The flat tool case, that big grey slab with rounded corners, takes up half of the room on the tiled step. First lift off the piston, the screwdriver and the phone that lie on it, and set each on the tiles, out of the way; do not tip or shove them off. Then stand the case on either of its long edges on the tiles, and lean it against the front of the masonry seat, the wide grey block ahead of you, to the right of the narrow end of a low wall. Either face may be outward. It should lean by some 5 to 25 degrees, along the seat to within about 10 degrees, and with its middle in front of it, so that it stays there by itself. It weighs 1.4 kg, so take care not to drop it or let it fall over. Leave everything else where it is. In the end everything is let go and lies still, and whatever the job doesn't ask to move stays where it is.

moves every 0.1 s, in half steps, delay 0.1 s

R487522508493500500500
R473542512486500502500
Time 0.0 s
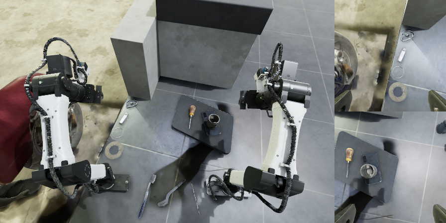C558 R580644356504588547600500493094 L417643366502586551600501494094

R461566518479500502500
R460578523474504501500
R468576523476508499500
R470574523477510498500
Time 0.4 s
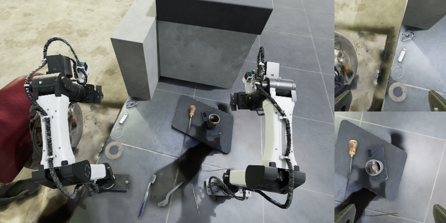C558 R571655359500593536600501498094 L417643366502586551600501494094

R470574523477510498500
R472570521478508499500
R469574522476508499500
R467576520474508498500
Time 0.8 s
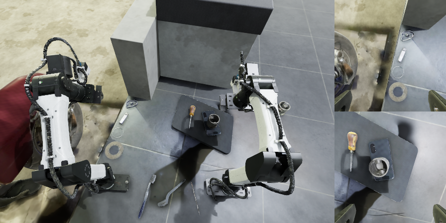C558 R565666363499597525600502497094 L417643366502586551600501494094

R467574518475508496500
R470576513475508496500
R476570509477508498500
R481562506480508497500
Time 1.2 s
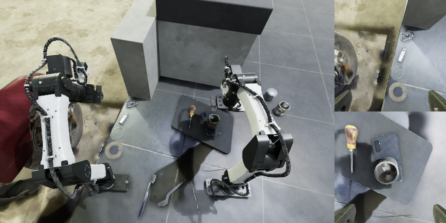C558 R559677366498599514600502496094 L417643366502586551600501494094

R483556502481506496500
R491538496485504496500
R495534494485504496500
R500534490485504496500
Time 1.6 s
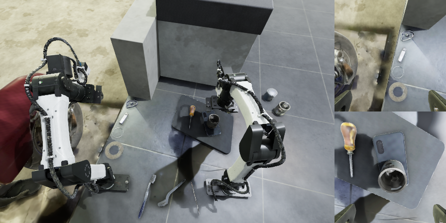C558 R556682368498600509600502495094 L417643366502586551600501494094

R498536489485504496500
R497536488485504496500
R496534485485502496500
R498532486485502496500
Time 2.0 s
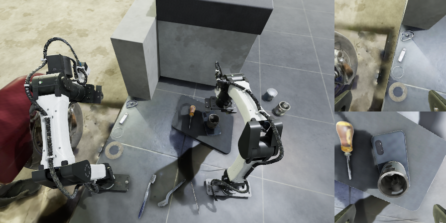C558 R556686369499600506600502495094 L417643366502586551600501494094

R498532486484502498500
R498530486484502498500
R498524483487502498500
R498518483488502499500
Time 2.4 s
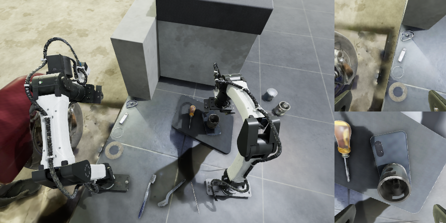C558 R555688370499600504600501495094 L417643366502586551600501494094

R498514483490502497500
R499514482490502497500
R499514482490502497500
R500514483490502497500
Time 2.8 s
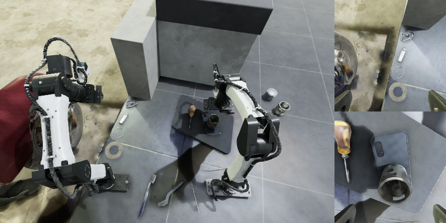C558 R555689370499600504600501495094 L417643366502586551600501494094

R502512484491502498500
R502508487491502498500
R502504487494502498500
R503502490
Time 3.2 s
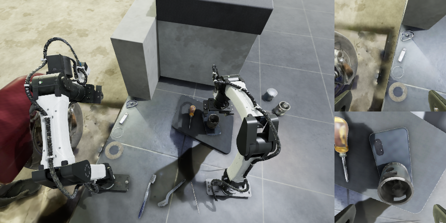C558 R555690369499600502600501494094 L417643366502586551600501494094

R502498491
R503498492
R502498494
hold
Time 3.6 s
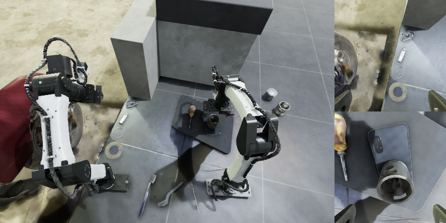C558 R555690368499600500600501493094 L417643366502586551600501494094

hold
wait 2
R504516505
R504532511
R505550514
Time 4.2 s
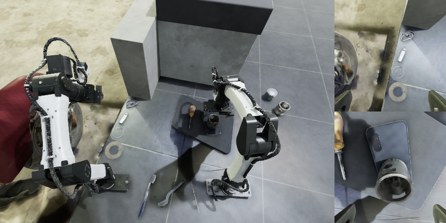C558 R555692366500600498600500493094 L417643366502586551600501494094

R503560522
R501564526506500502500
R501562528509498502500
R500550530512498501500
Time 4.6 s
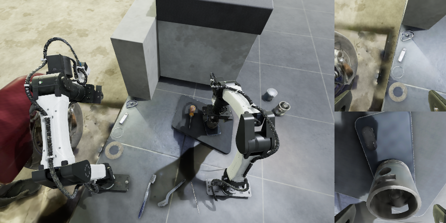C558 R555702365500600495600499493094 L417643366502586551600501494094

R500542530512498501500
R502526531512500501460
R501516528510500503460
R501508526509500502470
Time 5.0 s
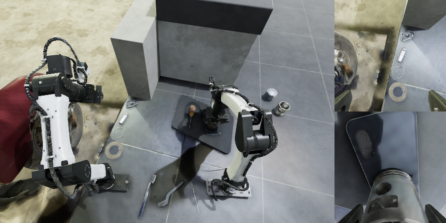C558 R555706366500600496600499493057 L417643366502586551600501494094

R500506523509498502488
R500506523509498502489
R500506523509500502489
R500470520506502502490
R498434519506506502490
R520396527506512502490
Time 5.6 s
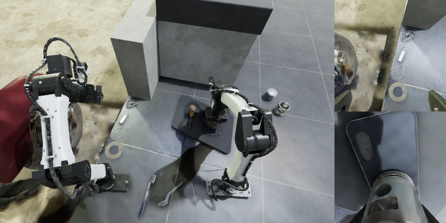C558 R555705367500600497600500493057 L417643366502586551600501494094

R543366530506518502490
R568396523499520502490
R583440510492518501490
R582478501486514502490
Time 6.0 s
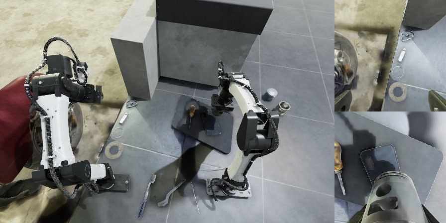C558 R564689376500600506598501483057 L417643366502586551600501494094

R556488495486506502490
R555480506493504502490
R560474517499502502490
R572476527499504502490
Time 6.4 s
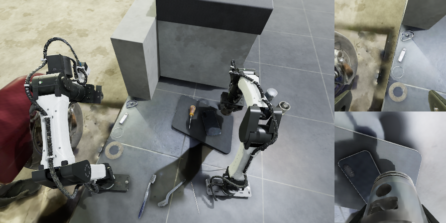C558 R575691378500600500597500477057 L417643366502586551600501494094

R561480516
R561482516499504502490
R561480516497504500490
R574478525499506502490
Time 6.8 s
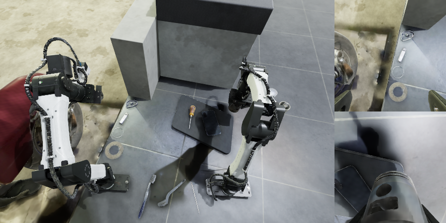C558 R586691383500600500596500472057 L417643366502586551600501494094

R561478516
R561480508496504502490
R560480510496504502490
R572480521496504502490
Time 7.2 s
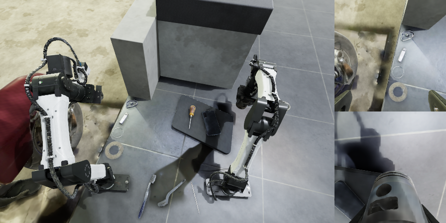C558 R597692389500600501594500466057 L417643366502586551600501494094

R557482510
R558490503495504504490
R556494499492506504490
R567496510495506504490
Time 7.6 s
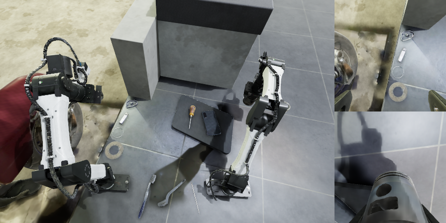C558 R608693394501600502593500462057 L417643366502586551600501494094

R550498500499506502490
R522492481495502504490
R500482477495498504490
R492476484
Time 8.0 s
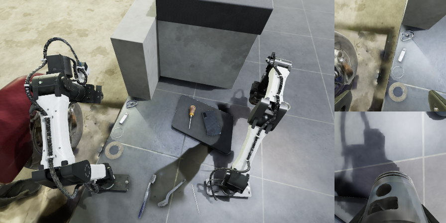C558 R616696395501600502591500458057 L417643366502586551600501494094

R492476487
R493476490
R493476490
R493476490
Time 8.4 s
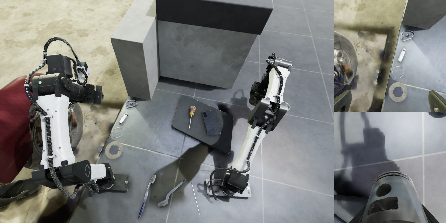C558 R616695395501600503591500458057 L417643366502586551600501494094

R492482487
R490488483495498504490
R490490483495500504490
R490490483495500504490
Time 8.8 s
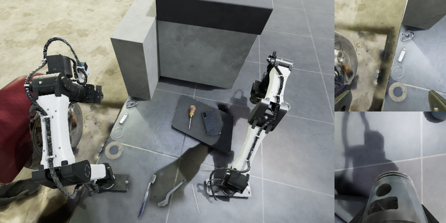C558 R617694396502600504591500460057 L417643366502586551600501494094

R490492483494500505490
R490492483494500505490
R489492482494500505490
R487498480491500506490
R488500479491500506490
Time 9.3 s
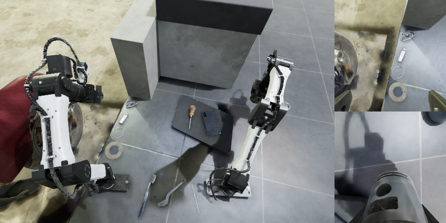C558 R617693396503600505592500460057 L417643366502586551600501494094

R488500479489500504490
R490500477489500504490
R488500479489500504490
R490500477491500506490
R490500477491500506490
R490500477489500504490
R488500479489500504490
R488500479489500504490
R490500477491500506490
R492526477488502506490
R496552475485502506490
R498572479485502506490
R507570498493502502490
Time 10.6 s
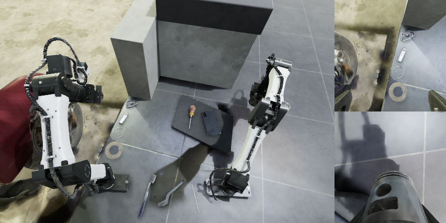C558 R614699391497600494592500460057 L417643366502586551600501494094

R517558518504502498490
R525548534512504494490
R530548540516504492490
R534550545519504492490
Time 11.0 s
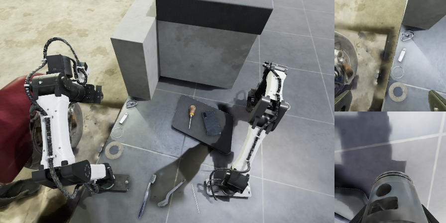C558 R612704387493599486591501460057 L417643366502586551600501494094

R536550549520504490490
R538546556524504488490
R538548559524502488490
R537550558524502488490
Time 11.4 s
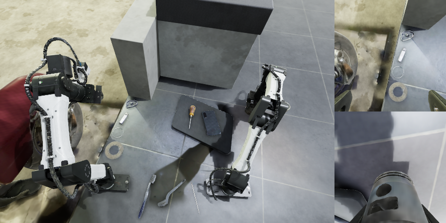C558 R612707385492598484591501459057 L417643366502586551600501494094

R537550558525502486490
R535552556524502488490
R537542558525502486490
R539530562528502486490
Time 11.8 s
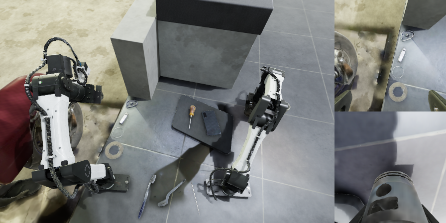C558 R612710385492598484591501459057 L417643366502586551600501494094

R536530559527502488490
R535528556524502488490
R536526555524502488490
R535526554524502488490
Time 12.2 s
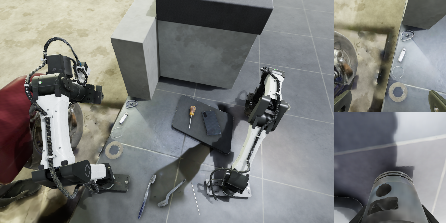C558 R613711386493599486591501459057 L417643366502586551600501494094

R530524550521502488490
R525522546520502490490
R520516543517500490490
R515514536515500494490
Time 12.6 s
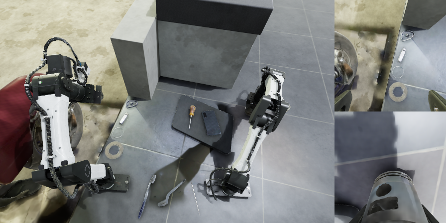C558 R615712389495599491591500458057 L417643366502586551600501494094

R512512527511500496490
R507510518507500498490
R504510511
R502508504
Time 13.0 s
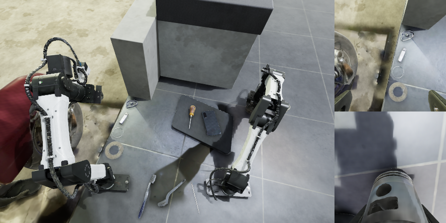C558 R617713393498600496591500458057 L417643366502586551600501494094

R499506502
hold
hold
hold
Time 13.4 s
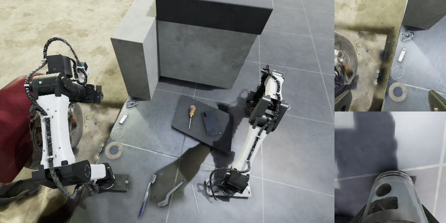C558 R617714393498600495591500458057 L417643366502586551600501494094

R500498500500500500530
R500498500500500500530
R500498500500500500520
hold
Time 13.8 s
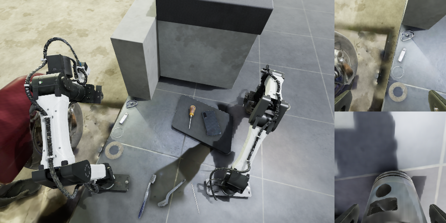C558 R617714393498600495591500458085 L417643366502586551600501494094

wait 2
R500466500504500498500
R500436500509500494500
R489392502516500492500
R477352500523500490500
R478360499521500488500
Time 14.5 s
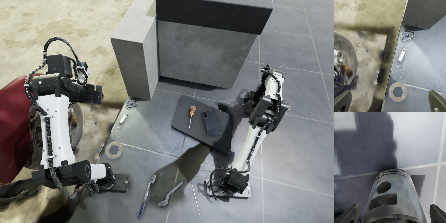C558 R617709393499600498591500458086 L417643366502586551600501494094

R454386498516498492500
R425428496508496496500
R403458490500494500500
R424470488
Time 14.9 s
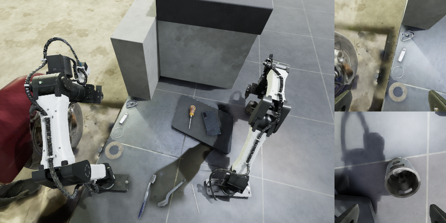C558 R609697393502600504592500462086 L417643366502586551600501494094

R430468493501498498480
R429468492504500498480
R417468488504500498489
R434466495507500498500
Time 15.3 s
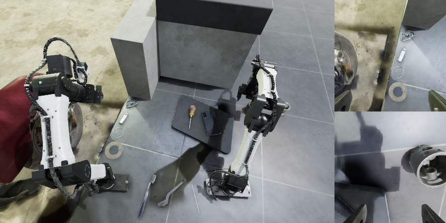C558 R597697392500600500594500465066 L417643366502586551600501494094

R430466503509498494500
R429470502509498494500
R415474496508498496500
R436472499510500497500
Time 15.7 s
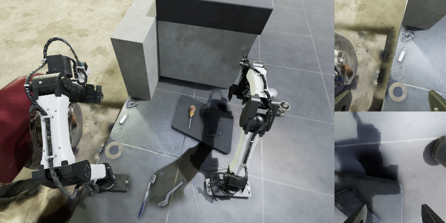C558 R585697392500600499595500469066 L417643366502586551600501494094

R433472500510500497500
R433472500510500497500
R420474497507500498500
R435472496507500498500
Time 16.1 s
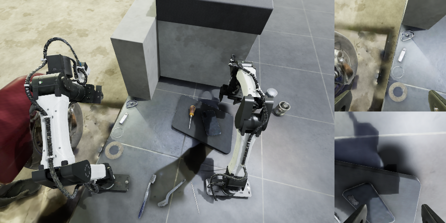C558 R573697392500600499596500471066 L417643366502586551600501494094

R431472496507500498500
R430472493507500498500
R419474492506500499500
R439474492506500499500
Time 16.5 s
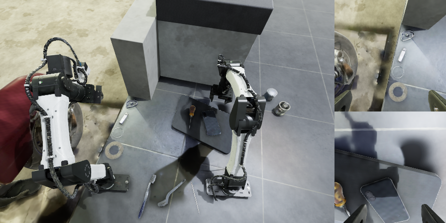C558 R561697393500600499597500475066 L417643366502586551600501494094

R433474490506500499500
R432474491506500499500
R419474492504500501500
R435474494
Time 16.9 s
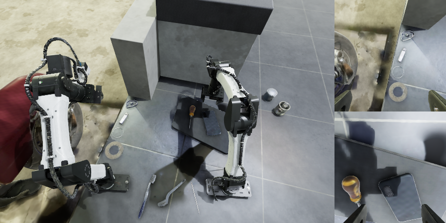C558 R550696392500600499598500478066 L417643366502586551600501494094

R431482496503498500500
R436494492
R436504492498500499500
R440510490
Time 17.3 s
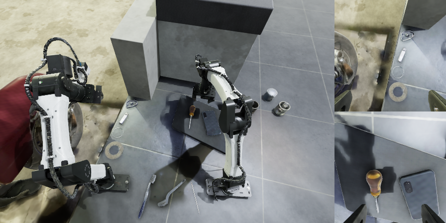C558 R539695392500600502598501481066 L417643366502586551600501494094

R460508490496500499500
R475510494
R485514494
R484520495
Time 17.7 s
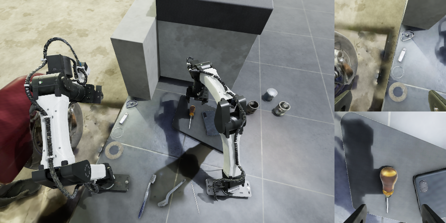C558 R533696392500600501599500483066 L417643366502586551600501494094

R488524496498502499500
R485528496
R485532494
R485532494496500499500
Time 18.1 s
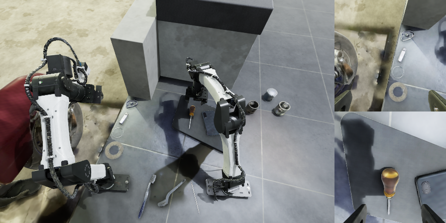C558 R532698392500600501598500483066 L417643366502586551600501494094

R485532494
R486526495
R489520494
R492516494
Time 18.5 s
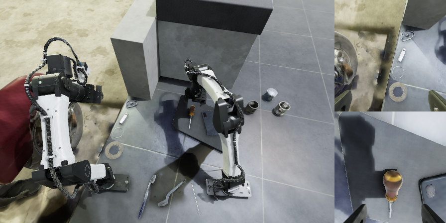C558 R531700392500600500599500483066 L417643366502586551600501494094

R493514492
R493514492
R493514492
R495512494
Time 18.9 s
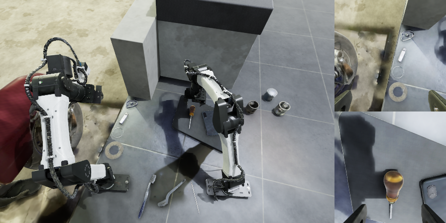C558 R531701391500600500599500483066 L417643366502586551600501494094

R497508498
R500504500
hold
hold
